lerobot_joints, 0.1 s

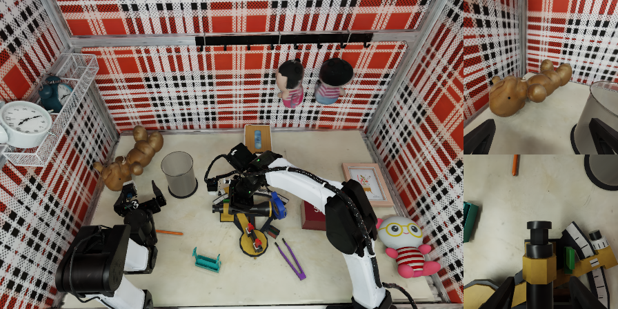R joints 43 121 102 -54 -19 -44, 322 55 110, -1 42 -91, 100 -3 -2, 56. L joints 0 91 9 79 -19 -5, 357 357 153, 94 33 -5, 33 -94 8, 93. Camera -124 52 898, 64 0 -77, -1 -100 -1
{"right_j1.pos": 42.5, "right_j2.pos": 121.3, "right_j3.pos": 101.9, "right_j4.pos": -53.8, "right_j5.pos": -18.5, "right_j6.pos": -43.8, "right_grip.pos": 60, "left_j1.pos": 0.4, "left_j2.pos": 90.7, "left_j3.pos": 9.1, "left_j4.pos": 79.2, "left_j5.pos": -18.8, "left_j6.pos": -4.8, "left_grip.pos": 99}

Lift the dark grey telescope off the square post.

{"right_j1.pos": 44.0, "right_j2.pos": 122.4, "right_j3.pos": 98.7, "right_j4.pos": -47.7, "right_j5.pos": -17.3, "right_j6.pos": -42.3, "right_grip.pos": 61, "left_j1.pos": 0.4, "left_j2.pos": 90.7, "left_j3.pos": 9.1, "left_j4.pos": 79.2, "left_j5.pos": -18.8, "left_j6.pos": -4.8, "left_grip.pos": 99}
